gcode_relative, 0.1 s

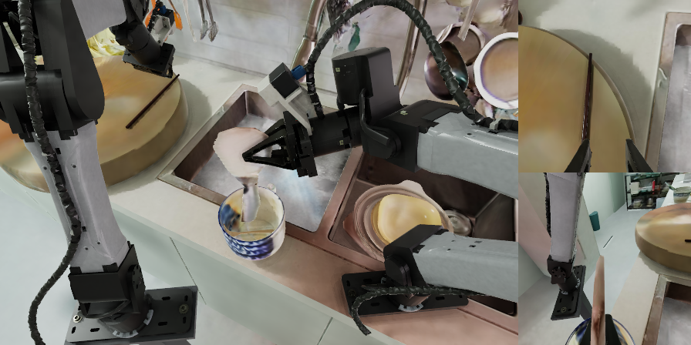R 153 10 388, -1 97 -24, 98 -4 -20, 8. L 515 206 318, 51 -8 -86, -37 -92 -13, 31. Camera -165 11 722, 64 -2 -77, -8 -100 -3

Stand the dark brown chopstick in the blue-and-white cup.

T1 G91 G1 X0.2 Y0.0 Z-6.0 A-0.2 B0.2 C0.0 S0.0
T2 G91 G1 X7.1 Y1.6 Z-3.5 A0.4 B0.9 C-0.3 S31.5
